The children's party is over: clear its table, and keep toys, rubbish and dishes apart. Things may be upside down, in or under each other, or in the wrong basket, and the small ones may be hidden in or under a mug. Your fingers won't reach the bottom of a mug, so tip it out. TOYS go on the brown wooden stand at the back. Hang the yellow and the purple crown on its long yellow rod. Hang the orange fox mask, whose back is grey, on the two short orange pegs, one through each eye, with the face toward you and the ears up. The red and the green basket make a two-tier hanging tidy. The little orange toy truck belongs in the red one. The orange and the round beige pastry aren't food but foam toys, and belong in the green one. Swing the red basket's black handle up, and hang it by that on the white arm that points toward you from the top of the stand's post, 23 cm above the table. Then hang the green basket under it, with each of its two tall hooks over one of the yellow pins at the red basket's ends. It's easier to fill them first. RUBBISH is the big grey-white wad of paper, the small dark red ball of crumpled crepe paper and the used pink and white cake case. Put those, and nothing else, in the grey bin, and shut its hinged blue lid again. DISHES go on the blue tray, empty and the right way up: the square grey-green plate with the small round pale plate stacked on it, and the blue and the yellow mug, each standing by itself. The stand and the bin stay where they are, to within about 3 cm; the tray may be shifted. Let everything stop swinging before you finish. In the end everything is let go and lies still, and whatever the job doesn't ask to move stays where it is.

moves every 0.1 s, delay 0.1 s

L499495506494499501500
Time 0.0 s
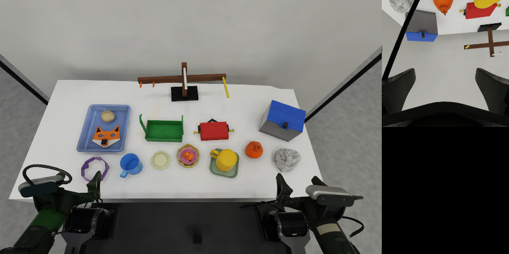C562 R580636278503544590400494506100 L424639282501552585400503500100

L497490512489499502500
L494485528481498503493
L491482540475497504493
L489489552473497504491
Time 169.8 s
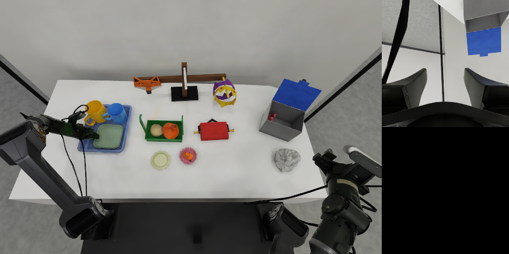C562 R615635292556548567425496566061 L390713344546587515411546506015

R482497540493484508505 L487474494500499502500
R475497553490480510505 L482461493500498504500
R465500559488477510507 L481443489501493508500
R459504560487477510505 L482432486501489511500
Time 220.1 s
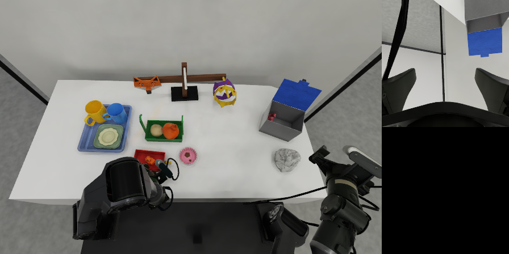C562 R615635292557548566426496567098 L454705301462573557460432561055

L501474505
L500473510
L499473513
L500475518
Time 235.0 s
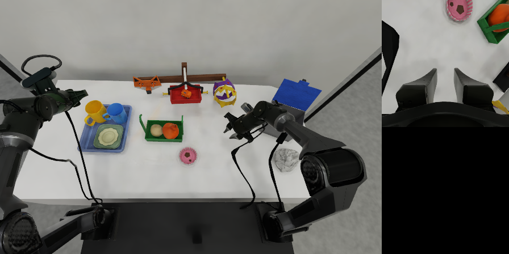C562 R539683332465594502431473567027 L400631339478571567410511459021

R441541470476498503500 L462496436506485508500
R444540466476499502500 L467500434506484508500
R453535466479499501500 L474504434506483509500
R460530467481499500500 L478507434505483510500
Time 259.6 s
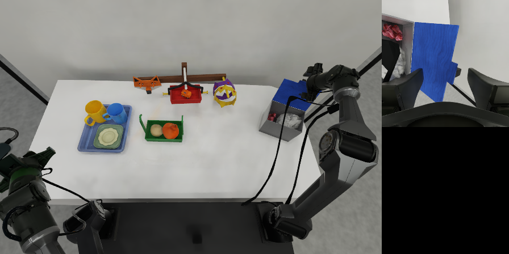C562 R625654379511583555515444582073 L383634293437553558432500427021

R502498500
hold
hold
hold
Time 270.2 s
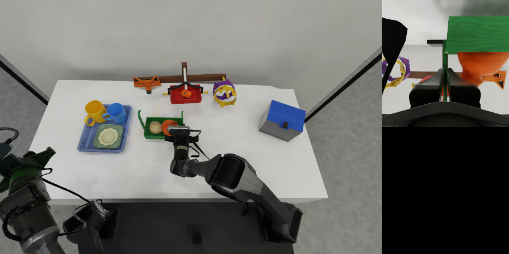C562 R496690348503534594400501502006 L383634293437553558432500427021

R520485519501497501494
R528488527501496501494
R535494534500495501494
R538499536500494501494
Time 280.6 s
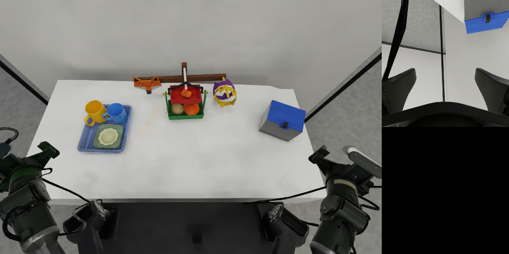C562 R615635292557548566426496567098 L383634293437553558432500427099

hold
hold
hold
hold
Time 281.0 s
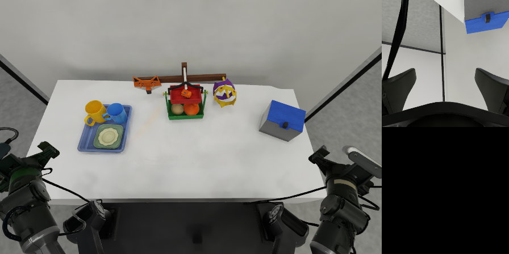C562 R615635292557548566426496567098 L383634293437553558432500427099

hold
hold
hold
hold
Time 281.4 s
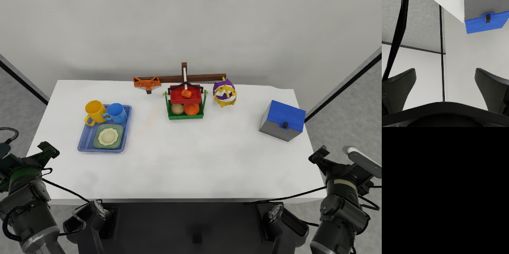C562 R615635292557548566426496567098 L383634293437553558432500427099

done
